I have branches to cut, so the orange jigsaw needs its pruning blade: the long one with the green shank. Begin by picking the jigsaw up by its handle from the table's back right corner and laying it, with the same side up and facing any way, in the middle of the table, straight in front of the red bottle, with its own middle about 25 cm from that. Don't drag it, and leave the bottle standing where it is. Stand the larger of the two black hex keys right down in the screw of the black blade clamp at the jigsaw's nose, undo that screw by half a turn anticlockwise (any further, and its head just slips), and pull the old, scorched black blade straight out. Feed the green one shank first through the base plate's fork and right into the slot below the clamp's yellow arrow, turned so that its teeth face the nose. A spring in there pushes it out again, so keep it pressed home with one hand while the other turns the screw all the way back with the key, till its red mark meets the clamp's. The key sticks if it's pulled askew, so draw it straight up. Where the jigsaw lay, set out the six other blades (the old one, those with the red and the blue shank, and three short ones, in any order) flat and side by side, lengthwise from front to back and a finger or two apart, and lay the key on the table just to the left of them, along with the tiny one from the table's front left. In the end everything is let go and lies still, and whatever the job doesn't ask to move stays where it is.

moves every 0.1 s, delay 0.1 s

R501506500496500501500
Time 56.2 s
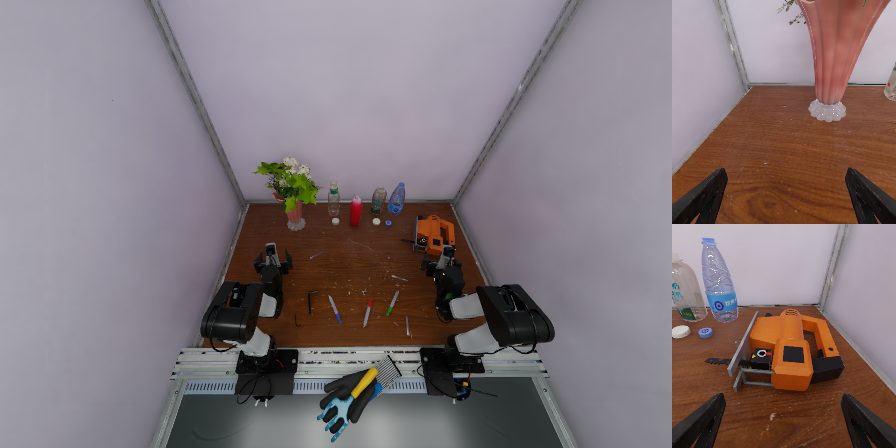C551 R607695368521521595598493480091 L439694369477519596597507522091

R502512501491499501500
R505513504486499503492
R508509509484500504492
R513505515480500506488
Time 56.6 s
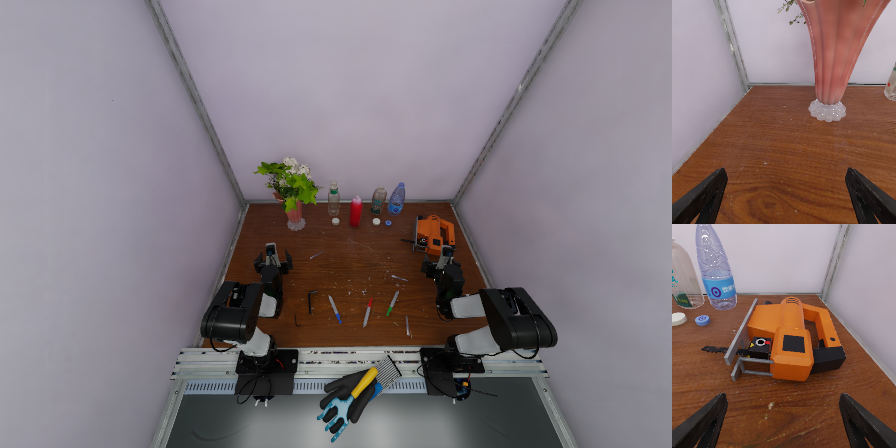C551 R607698368521529593598492481086 L439694369477519596597507522091

R515508515476500508492
R518510516471501509488
R518512514469501510492
R519512515467501511488
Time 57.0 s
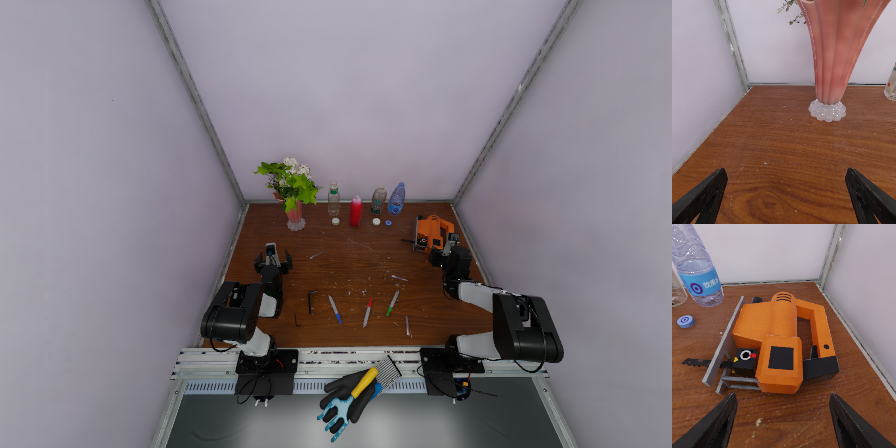C551 R614694376521545587598493480071 L439694369477519596597507522091

R520516514465501512492
R521520513464501512493
R521519512464501511500
R520521511466500511495
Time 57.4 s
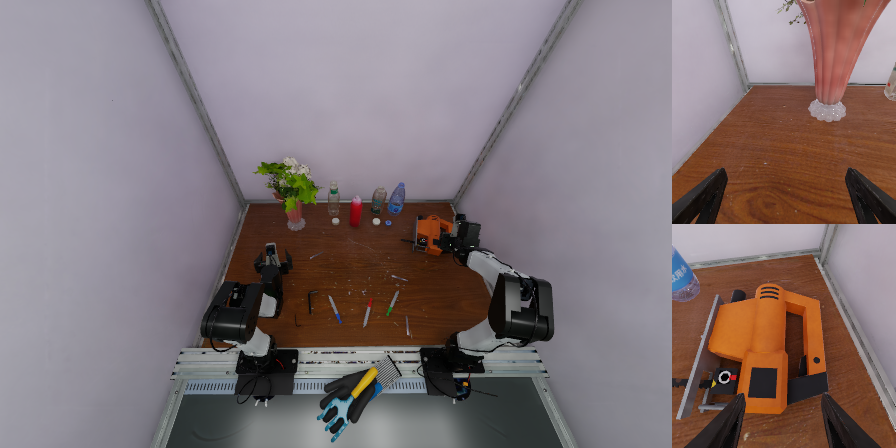C551 R622693387519568571597497478059 L439694369477519596597507522091

R520521511468500510500
R518521508470500510500
R517520506472500509500
R515518503474500508500
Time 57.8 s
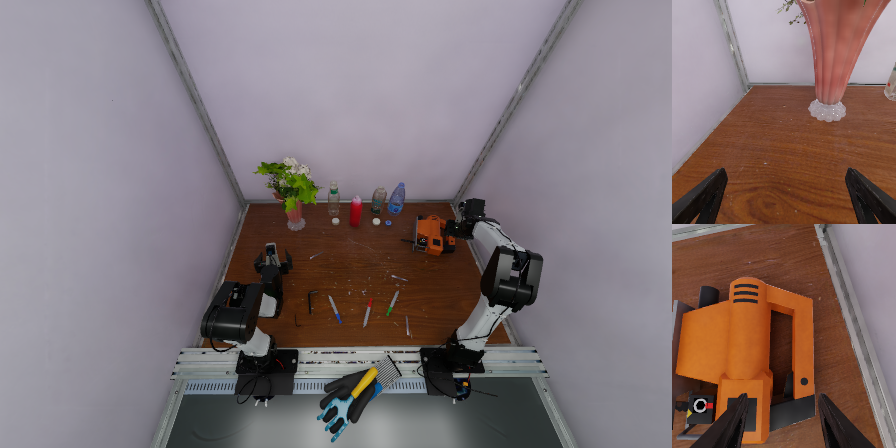C551 R631695397514585551597498476055 L439694369477519596597507522091

R513516502476500508500
R511515500479499507500
R510513499481499506500
R507511497486499505500
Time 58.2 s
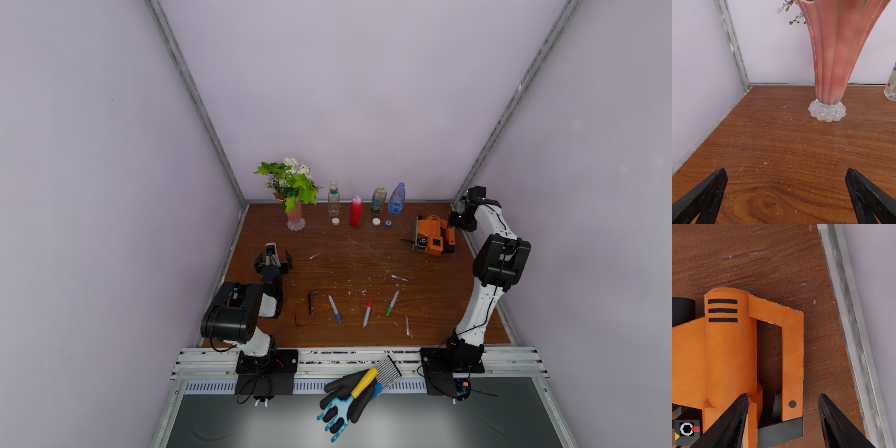C551 R637698405510593536597499475055 L439694369477519596597507522091

R506509499490499504500
R502508493492499503500
R501507493493499503500
R499508491494499503500
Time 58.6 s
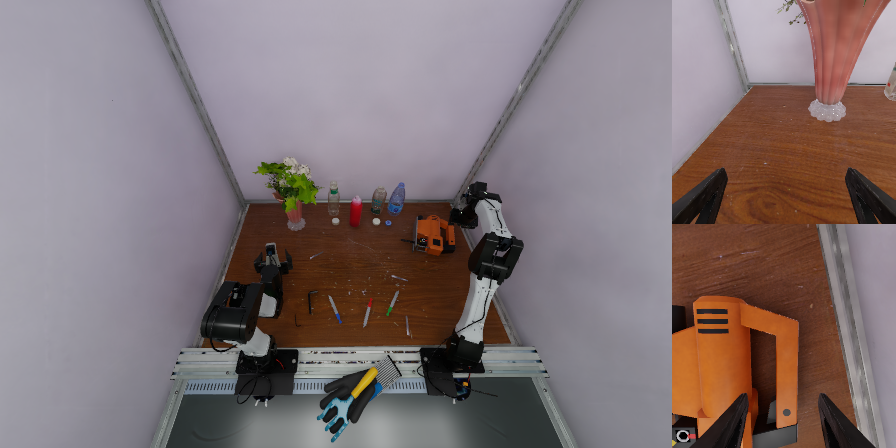C551 R639698407509595531597499475055 L439694369477519596597507522091

R500507493495499502500
R500508493496499502500
R501507494496500502500
R501506496497500502500
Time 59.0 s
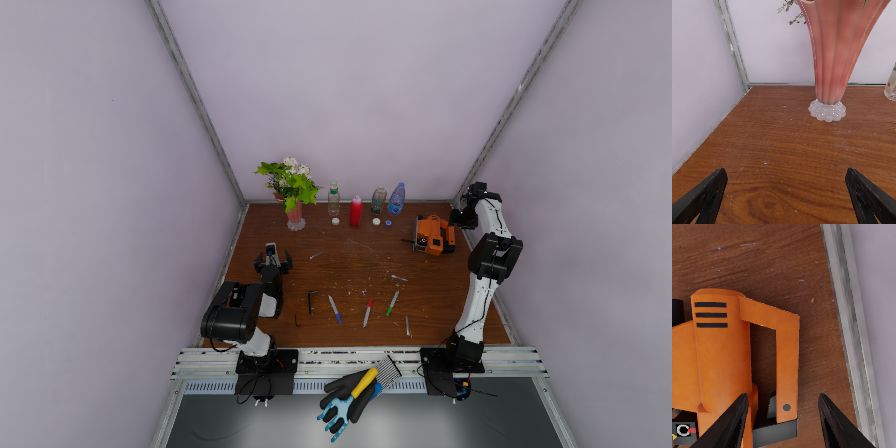C551 R638698406508596528597499475055 L439694369477519596597507522091

R501505497
R500502499
hold
R499498501
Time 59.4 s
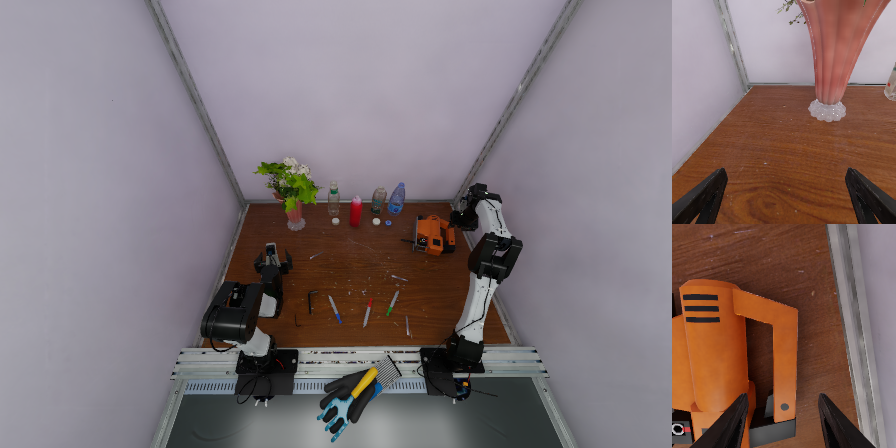C551 R639700405507596526597500475055 L439694369477519596597507522091

R499498501
R500498501
R500498501
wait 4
R501503504502500499493
R502508506503500499493
R503520507503500499495
R503531505
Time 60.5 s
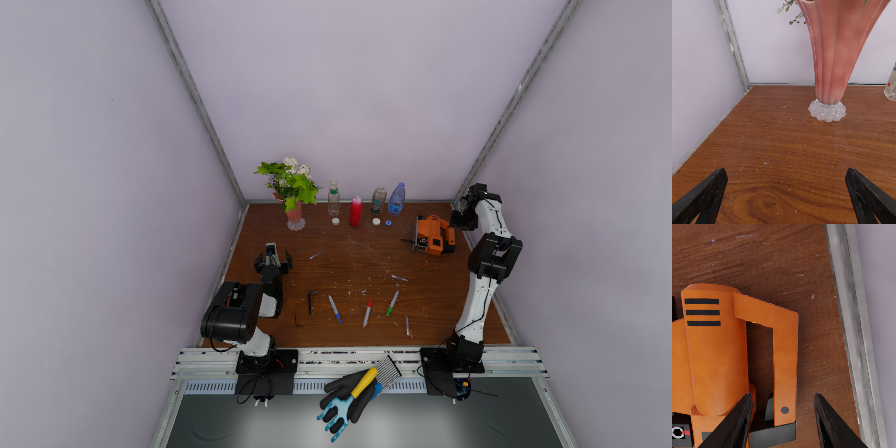C551 R639701406507596527597500475049 L439694369477519596597507522091

R502537503
R502538504
R501535503
R501530503502500499500
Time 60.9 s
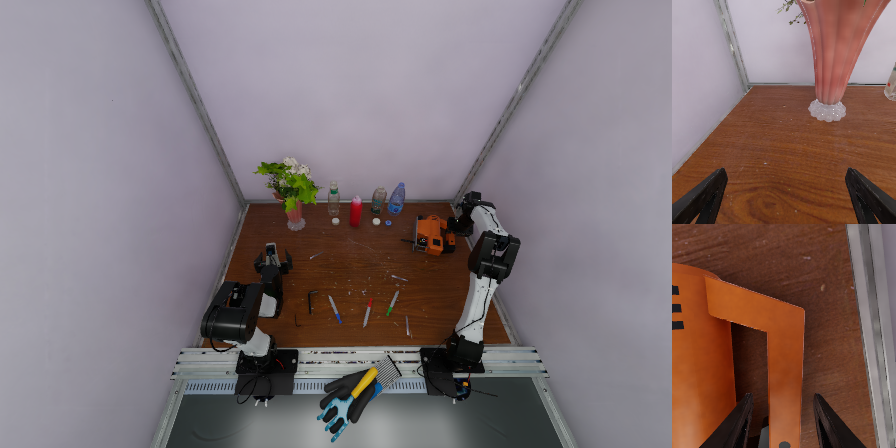C551 R639712405506596526597500475048 L439694369477519596597507522091

R501522503
R501517501500500499500
R500514500
R499513498
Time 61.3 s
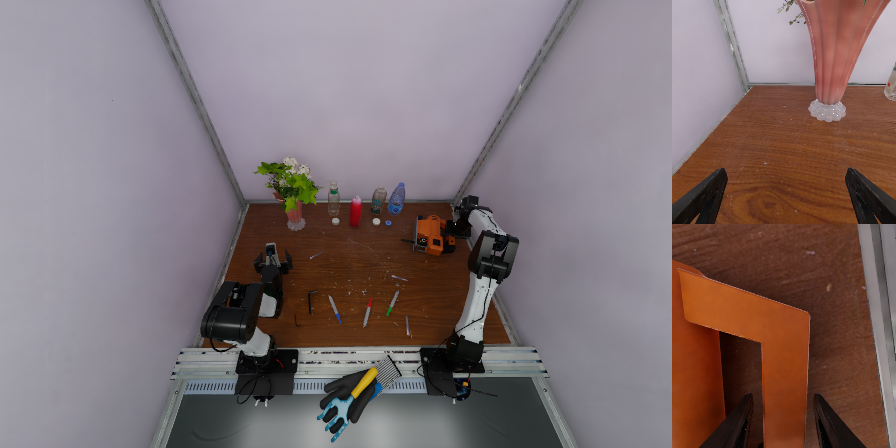C551 R639717406507596527597500475048 L439694369477519596597507522091

R499511497
R499510498
R499509498
R499509498
R500509497499500500490
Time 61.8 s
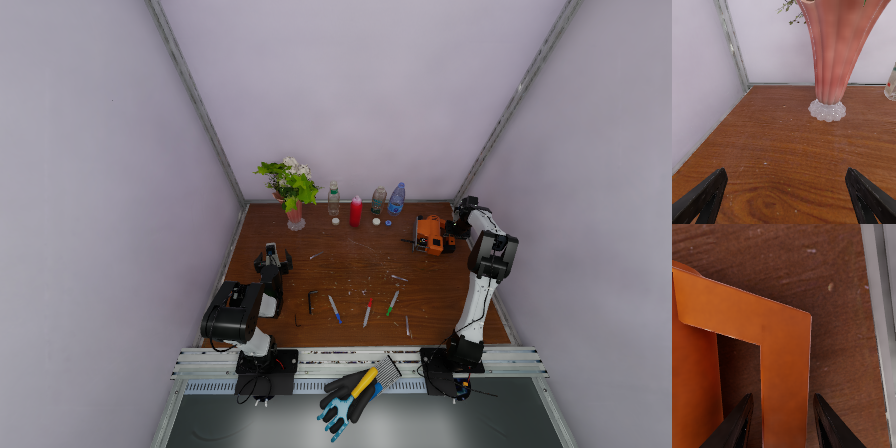C551 R639717406507596527597500475048 L439694369477519596597507522091

R500508497499500500490
R500505498499500500481
R500501500500500500481
R500499500500500500481
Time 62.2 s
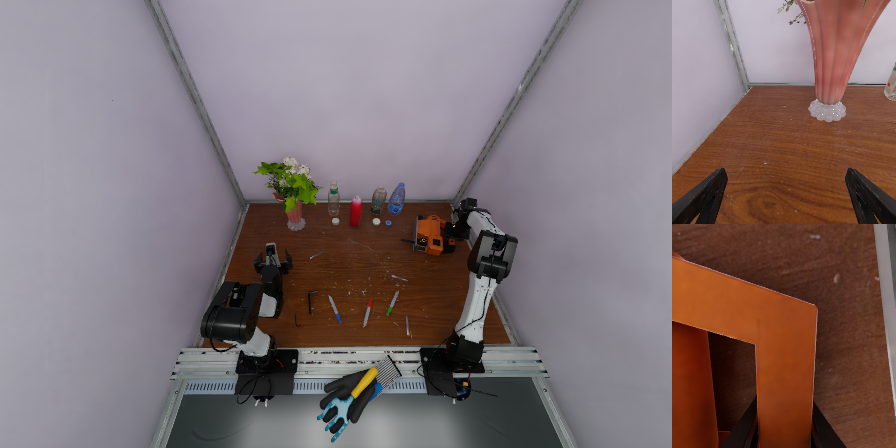C551 R639720405507596526597500475029 L439694369477519596597507522091

R500499501500500500483
R500499501500500500490
R500499500500500500490
R500494499499500500490
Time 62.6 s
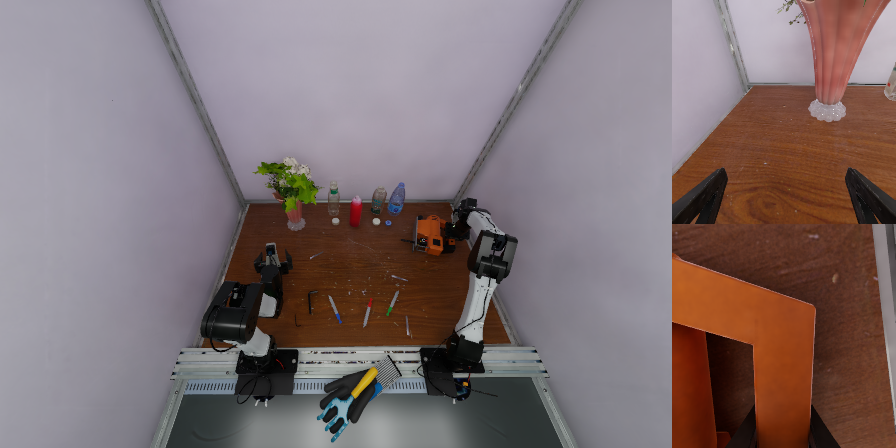C551 R639720405507596526597500475026 L439694369477519596597507522091

R499490497
R499480497
R499470496
R500465500
R500460502502500500490
R499463504503500500490
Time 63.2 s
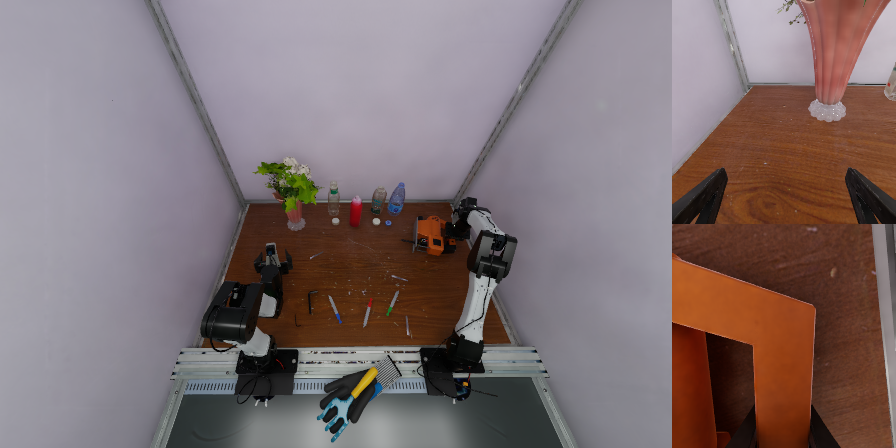C551 R639719404507597522597498475026 L439694369477519596597507522091

R499465506505500500490
R499466509507499501490
R499466510508499501490
R499467510508499501490
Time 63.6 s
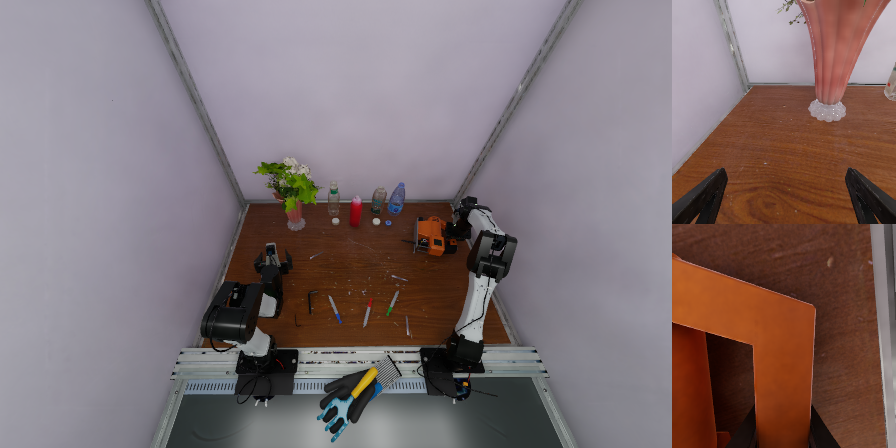C551 R639718402508598519597497475026 L439694369477519596597507522091

R499467510508499501490
R499468511508499501490
R499469513509500500490
R500471514509500500490
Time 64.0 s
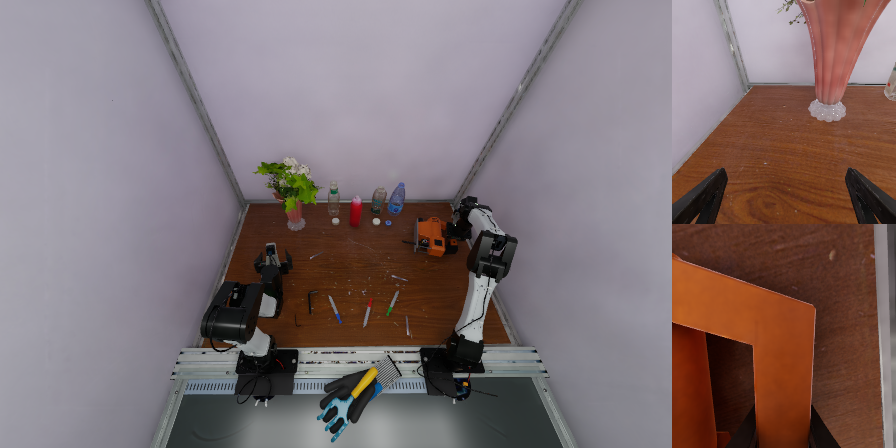C551 R639717401507598517597497476026 L439694369477519596597507522091

R500474514509501500490
R499476512509501501490
R498480509507501501490
R498486508506501501490
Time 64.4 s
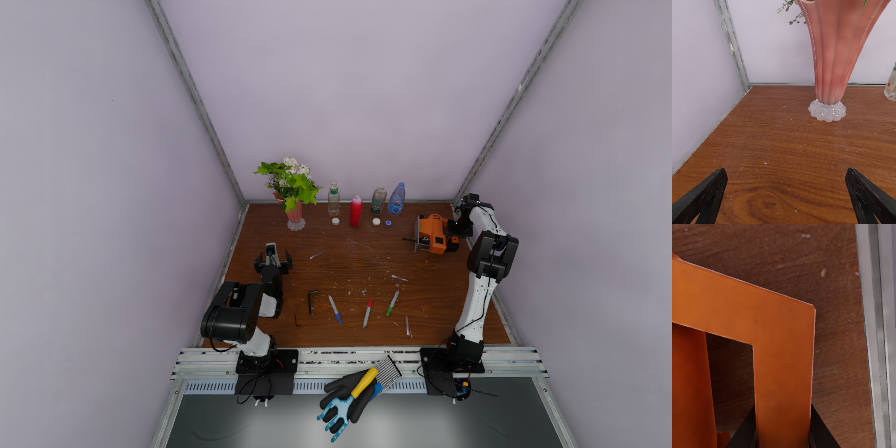C551 R639713403508597521597497476026 L439694369477519596597507522091

R499494506504501501490
R500502504
R500505502
R501506501
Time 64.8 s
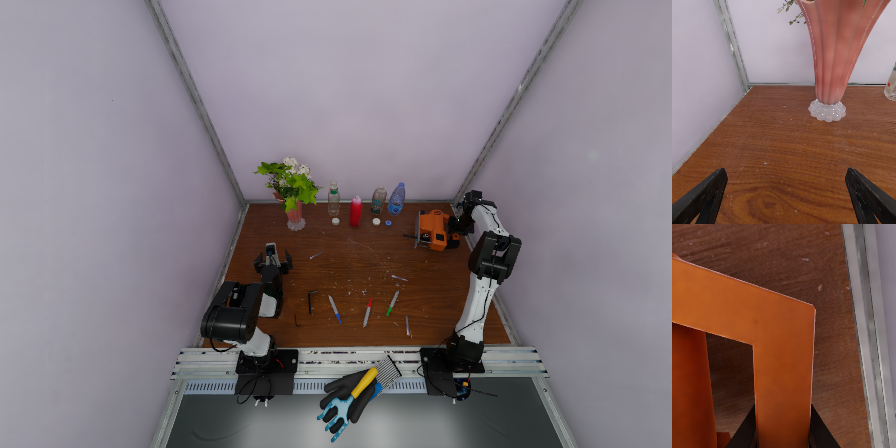C551 R639709405507596526597499476026 L439694369477519596597507522091

R500506500
R500506500
R500506499
R500506498
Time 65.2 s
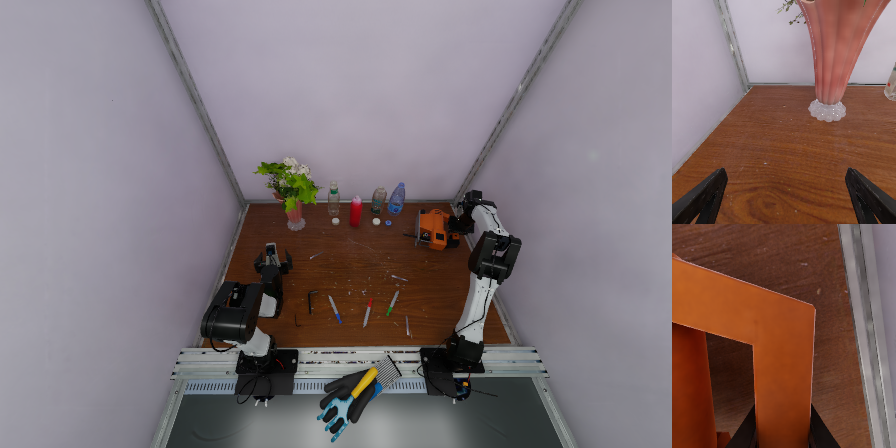C551 R639709405508596527597499475026 L439694369477519596597507522091

R500506498
R500506498
R499506498
R496506498498498500490
R494506497498497500490
R486505497499494500490
R479504498500491500490
R472499497500488500490
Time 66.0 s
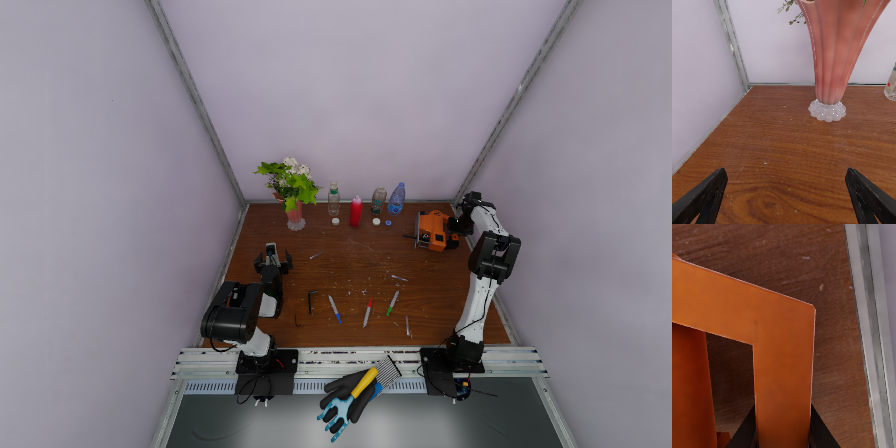C551 R639712404507597525597500476026 L439694369477519596597507522091

R464490499502485499490
R458482501504483499490
R457478502505482499490
R458480502504482500490
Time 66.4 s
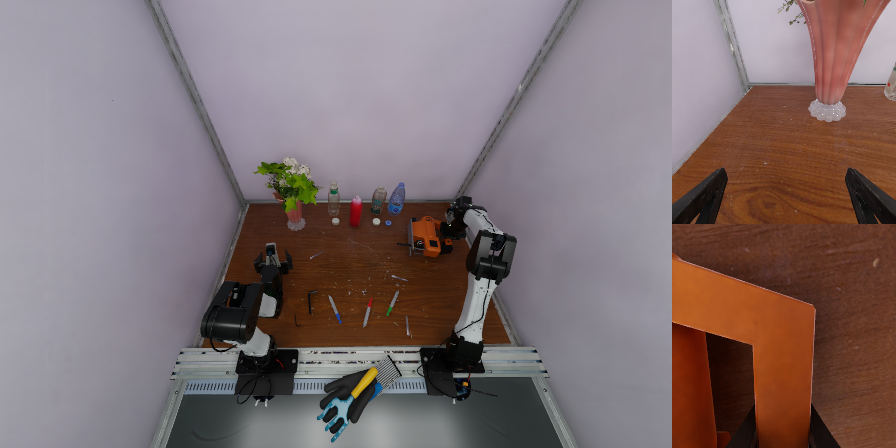C551 R630715402504597523599499486026 L439694369477519596597507522091

R461485499503483500490
R463489496502484499490
R463492493501484499490
R462492493500483499490
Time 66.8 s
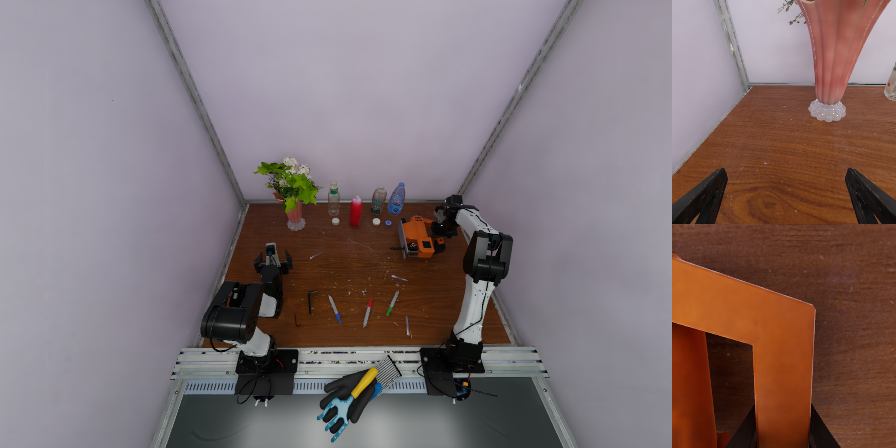C551 R619713402500597526600500500026 L439694369477519596597507522091

R461491494501483500490
R461490495501483500490
R460490493501483500490
R460490493501483500490
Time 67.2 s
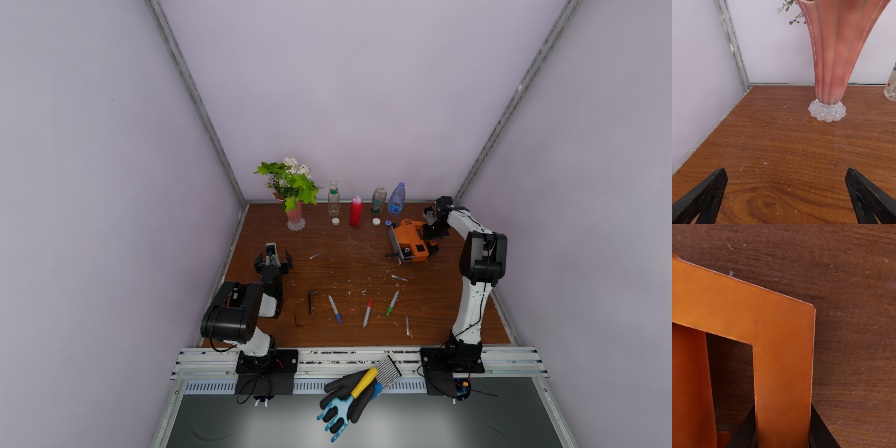C551 R608714401497597525599499514026 L439694369477519596597507522091

R460492491501483501490
R461493490500484501490
R461493490499484501490
R461493490499484500490
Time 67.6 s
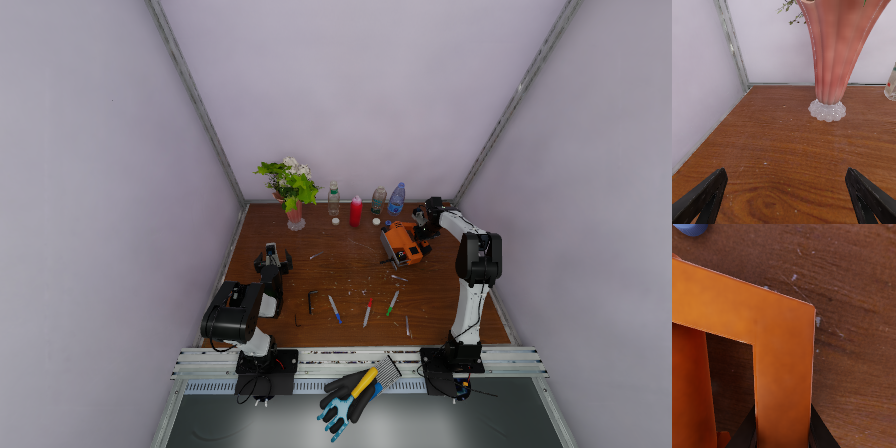C551 R597713399493596526596499528026 L439694369477519596597507522091

R461493489499483500490
R461494488499483500490
R461494487499483501490
R461494486499484501490
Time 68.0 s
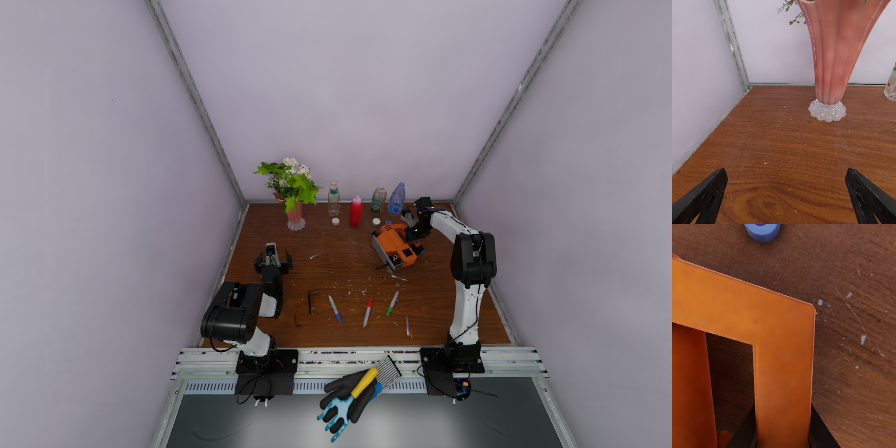C551 R587713399490596525591498541026 L439694369477519596597507522091

R462495486498484501490
R461495486498484500490
R461495486498483500490
R462495486498483500490
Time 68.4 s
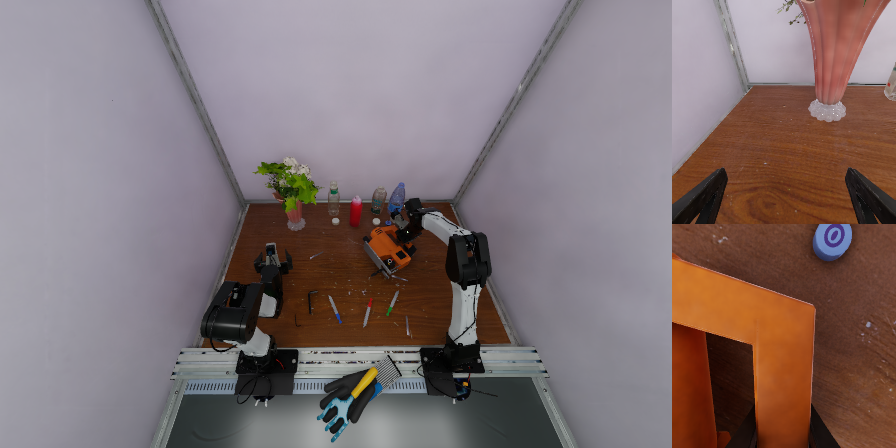C551 R576713397487596524585498553026 L439694369477519596597507522091

R462495487498483501490
R463495487497484501490
R463495488497484500490
R462495488497484500490
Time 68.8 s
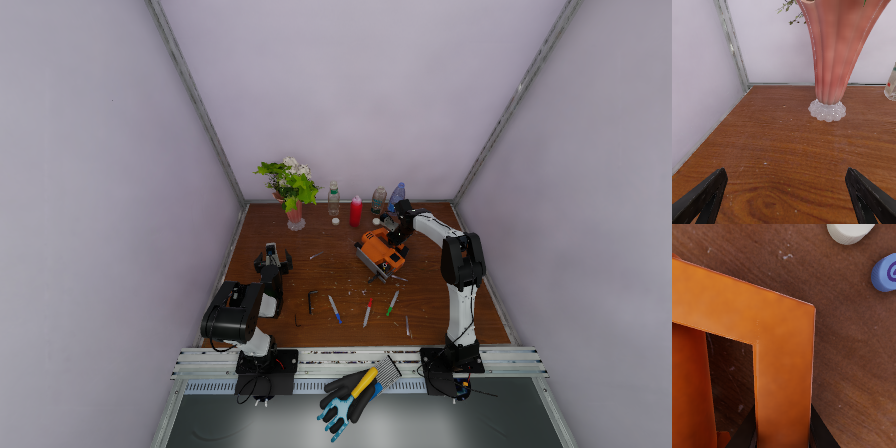C551 R565713395484596523577498564026 L439694369477519596597507522091

R461499487496483500490
R462504485494483500490
R464509483493483499490
R465513482492484498490
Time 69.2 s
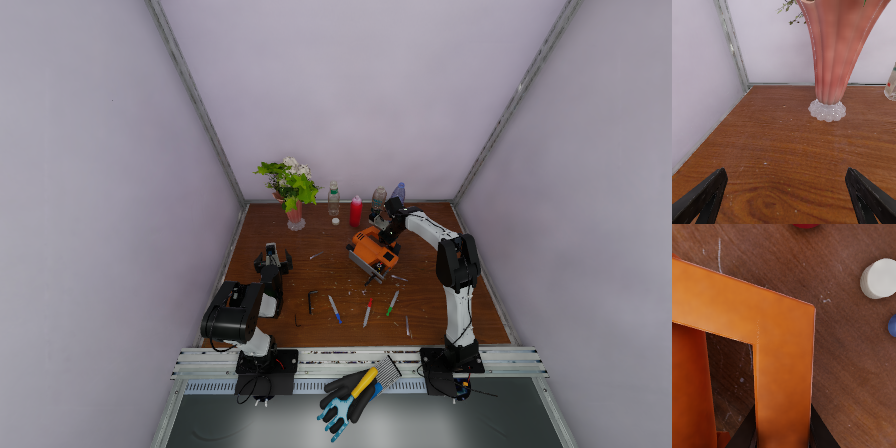C551 R554708395479595524567496574026 L439694369477519596597507522091

R465516481492484497490
R468518482492485497490
R470517483492486498490
R477519485493489498490
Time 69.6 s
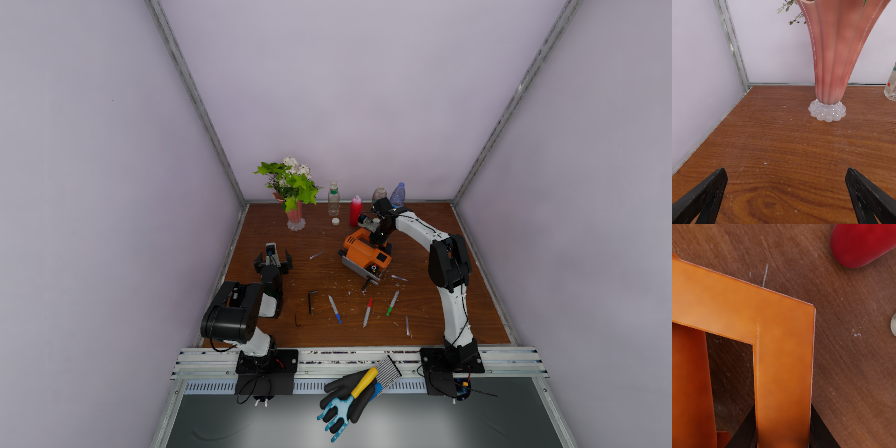C551 R543709393477595522556495582026 L439694369477519596597507522091

R484521487493492498490
R491524488493494497490
R494527491493496498490
R495528492494496498490
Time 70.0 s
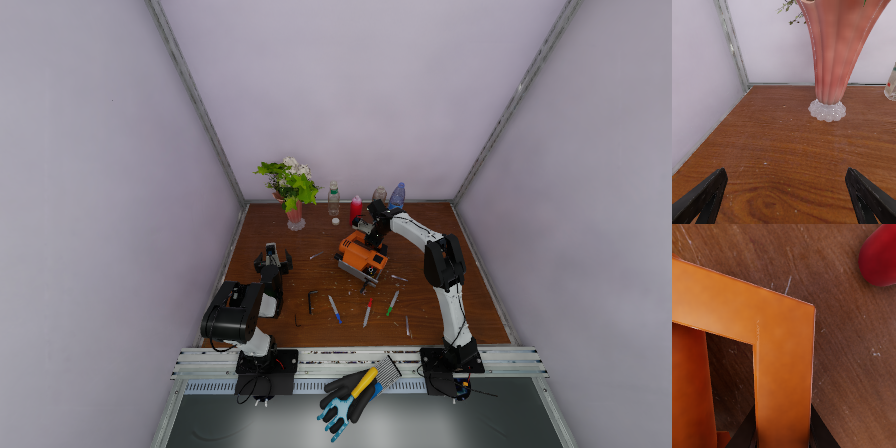C551 R539711392476595519552496585026 L439694369477519596597507522091

R496528491494496498490
R497527489494496498490
R498529487493497498490
R499530484492497497490
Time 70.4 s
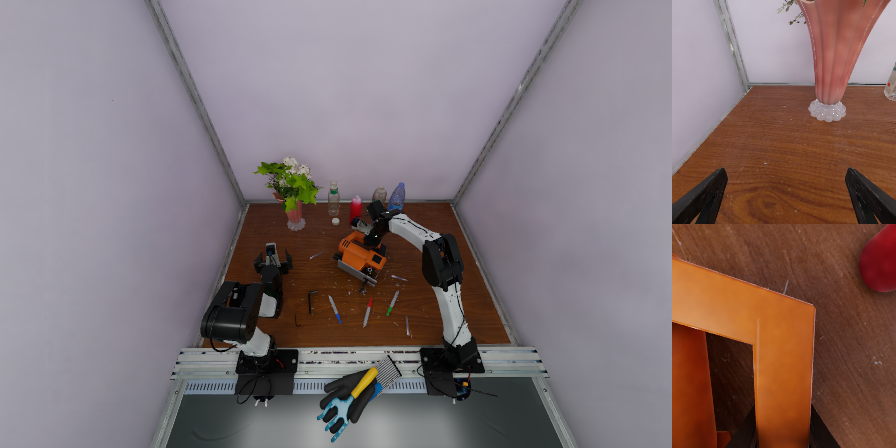C551 R538713394475594521551495586026 L439694369477519596597507522091

R500530482491497497490
R500527482491497497490
R500525483491497497490
R499524484491497497490
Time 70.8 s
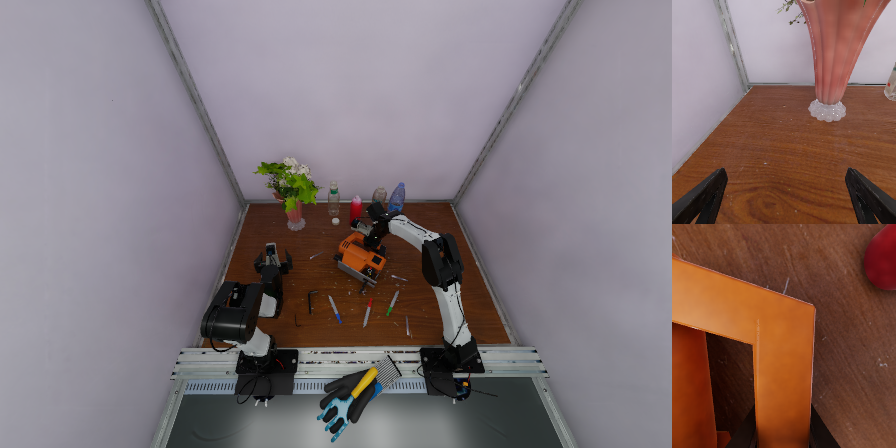C551 R538715394475594521551495586026 L439694369477519596597507522091

R499523484491497497490
R499523484491497497490
R500519485492497497490
R500512488494497497490
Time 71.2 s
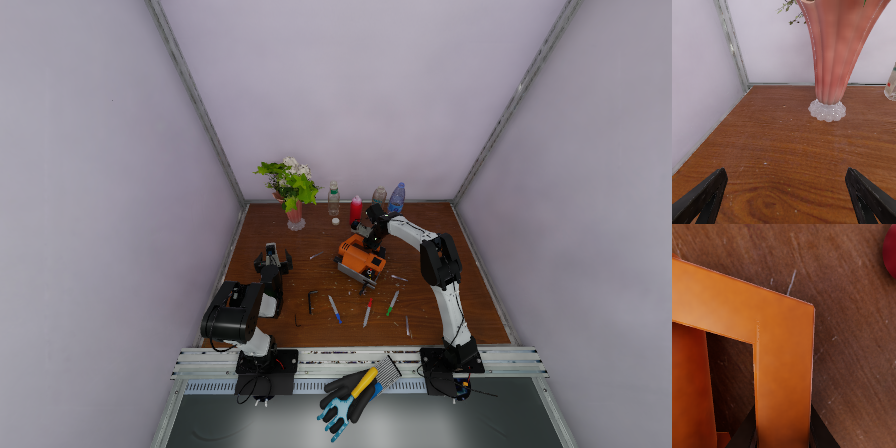C551 R538718392475595517551498586026 L439694369477519596597507522091

R500507492497498497490
R501503497
R502503498
R502503498
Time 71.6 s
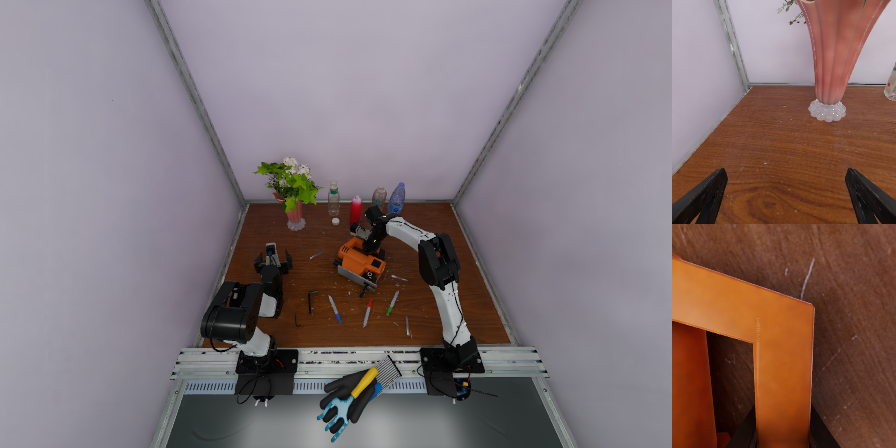C551 R537720390475596514550500587026 L439694369477519596597507522091

R502503498
R502503498
R502503498
R502503498
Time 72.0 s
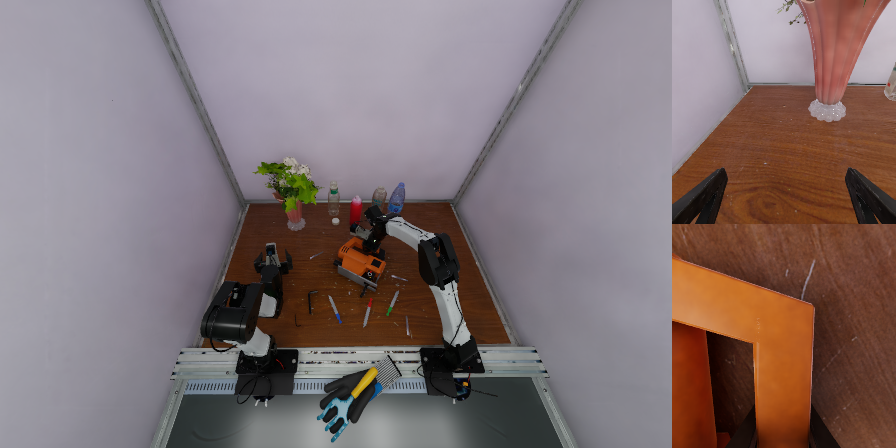C551 R537720390475596514549500587026 L439694369477519596597507522091

R502503498
R502502499
R502502499
R502502499
R502502499
R502503498
R501503498500500499514
R500503499500500499514
R500503499500500499516
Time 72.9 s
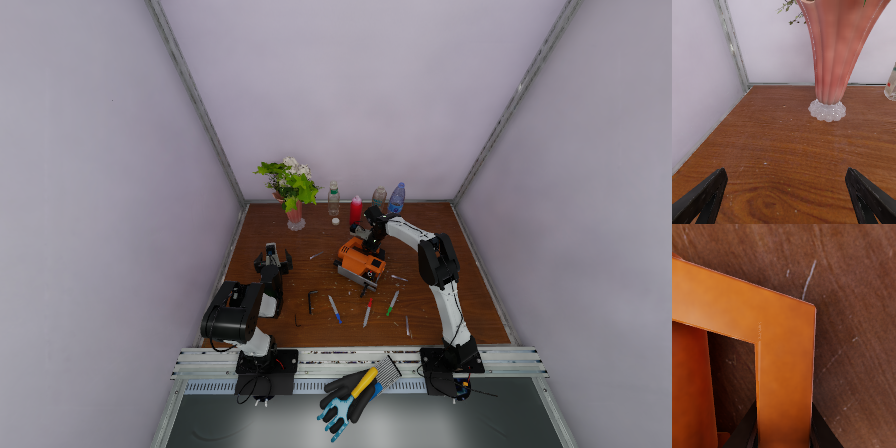C551 R537720390476596513548500588034 L439694369477519596597507522091

R505503501500501499506
R507504502
R508505501
R509500499499502498500
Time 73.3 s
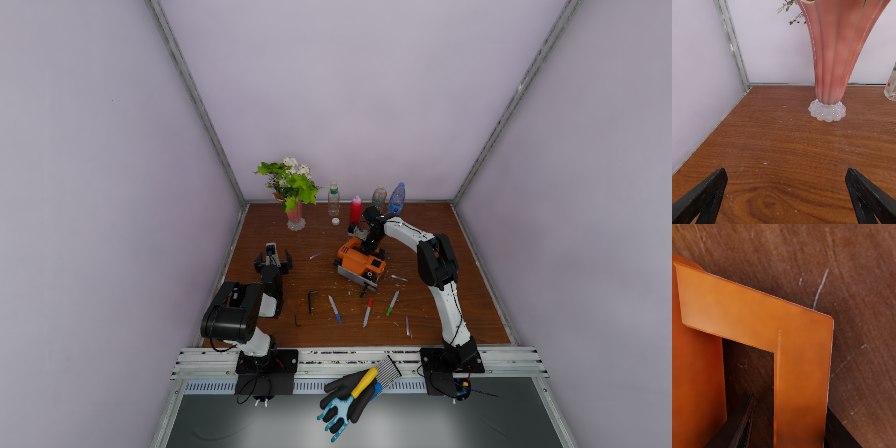C551 R535719389475596513547500588044 L439694369477519596597507522091

R509495497498502498500
R509484496498501497500
R508472497498501498500
R507464498
R505461500500501499500
R504462498502500502500
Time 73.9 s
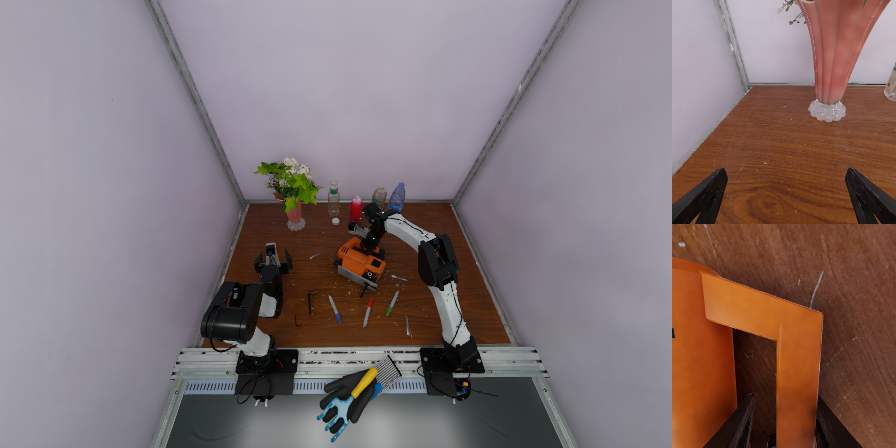C551 R535714389477597511548501588045 L439694369477519596597507522091

R502463496503499504500
R499453489505496509492
R495445484507494513492
R492436474510490518492
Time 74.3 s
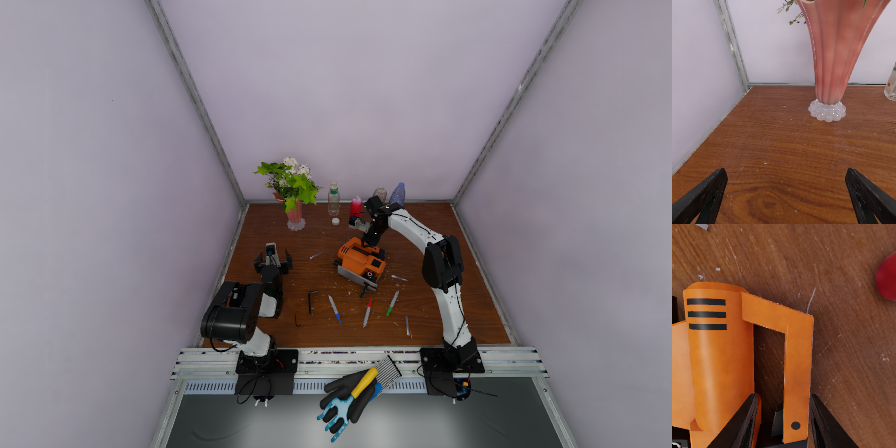C551 R534703387472595513547502588039 L439694369477519596597507522091

R488429471513488523500
R484435466516486529500
R481442464518484533500
R480458459518483536500
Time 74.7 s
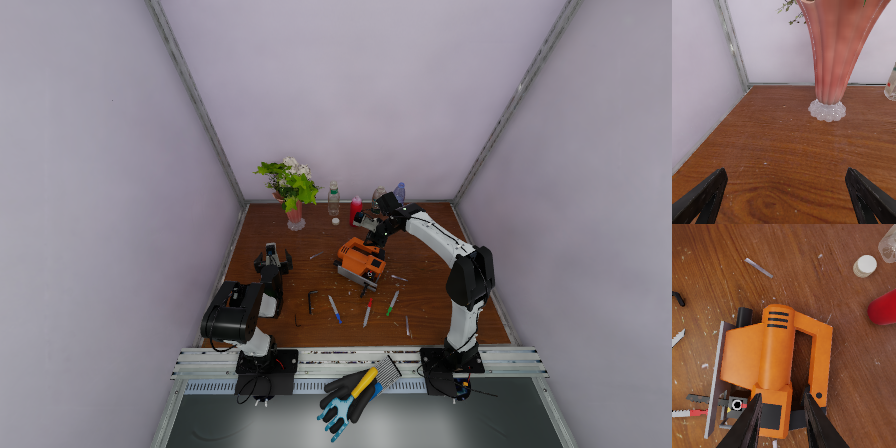C551 R532683374450585517537503593034 L439694369477519596597507522091

R478466459518482539500
R479473458518482540500
R480474458518482541500
R482477458516484539500
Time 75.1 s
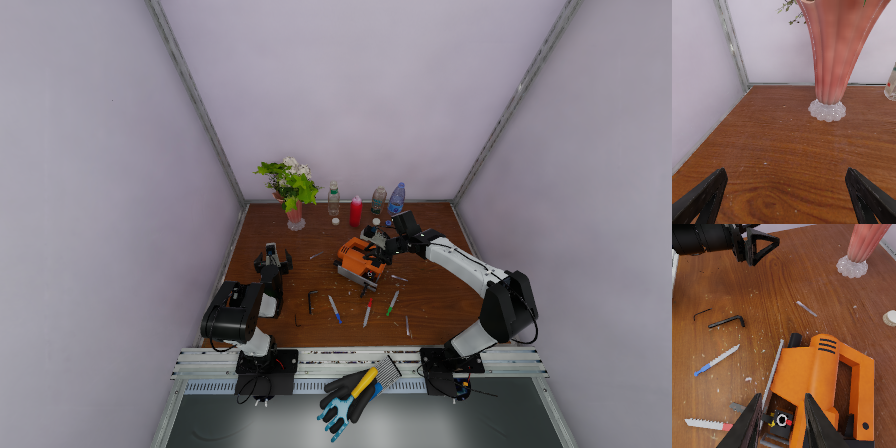C551 R528678356422562514521504598034 L439694369477519596597507522091

R483479456514486537500
R484483458512488531500
R485486459510490526500
R488488469508493519500
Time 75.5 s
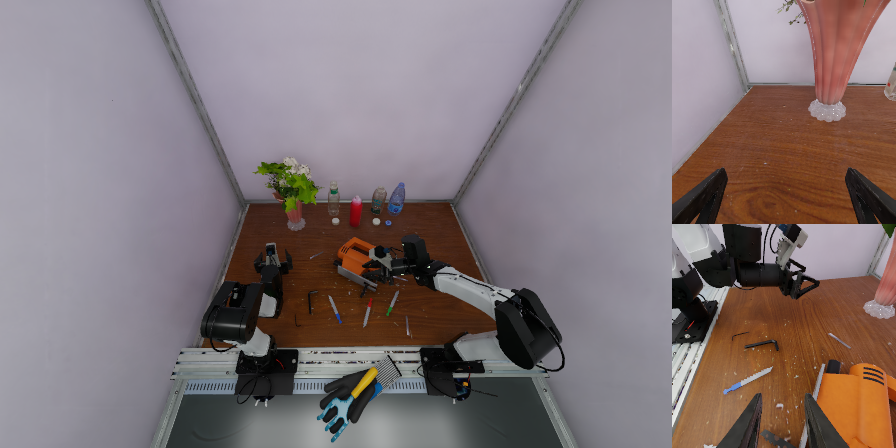C551 R525680340407535506508504600034 L439694369477519596597507522091

R492491477506495513500
R495489490506498509500
R498490496505499506500
R500491499505500504500
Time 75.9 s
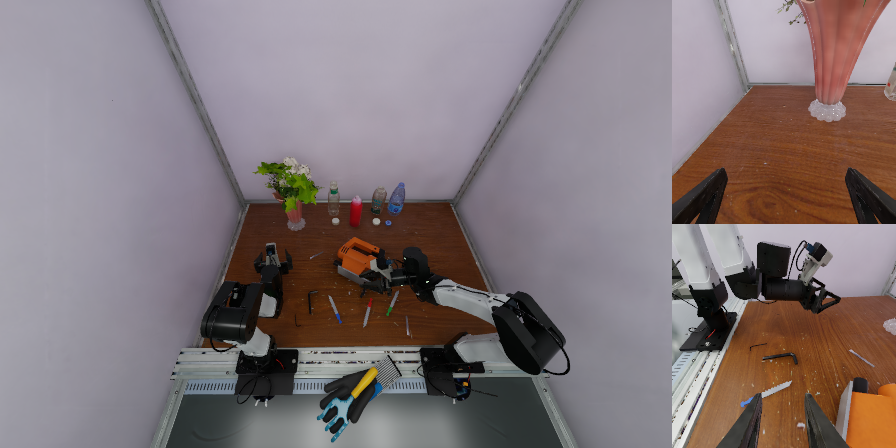C551 R522680332403525501502504600034 L439694369477519596597507522091

R500494499504501503500
R501496499504501503500
R501497500503501502500
R501498501503501501500
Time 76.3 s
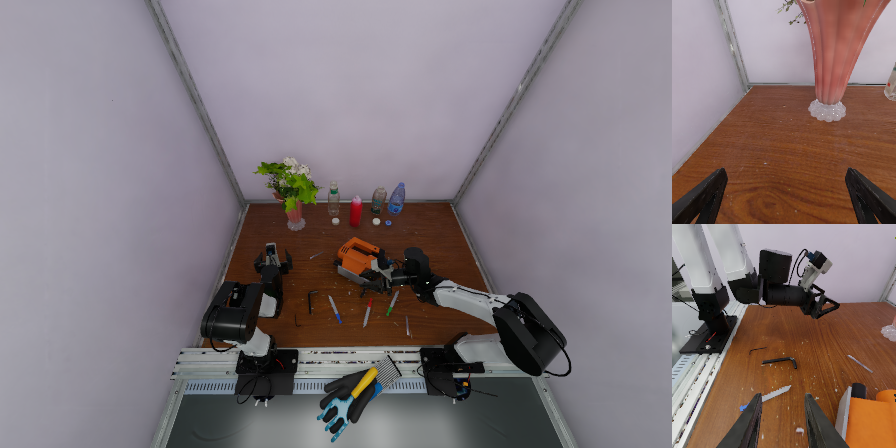C551 R522679332403523501502502600034 L439694369477519596597507522091

R500497501
hold
hold
R500502501
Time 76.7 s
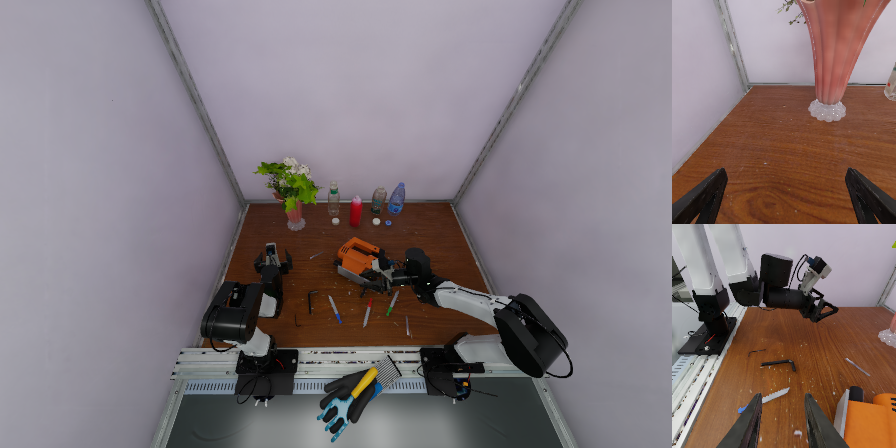C551 R522678332402521502502500600034 L439694369477519596597507522091

R500503501
R500502501
R500502501
hold
